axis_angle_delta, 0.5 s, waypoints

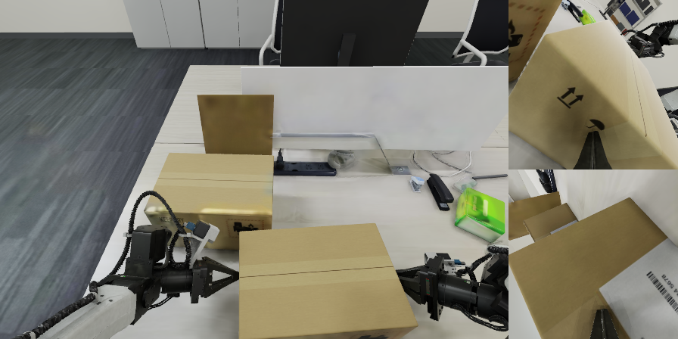R 261 -279 125, 49 73 -48, -54 -18 -82, 0. L 247 55 133, 17 -95 -26, -66 -30 69, 0. Camera 4 -4 693, 71 3 -71, 3 -100 -1

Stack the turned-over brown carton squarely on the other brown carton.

right position: -1.2 6.9 1.1; rotation: 0.41 0.23 0.88 12.6
left position: -1.0 4.3 -0.5; rotation: -0.18 0.77 0.61 15.3
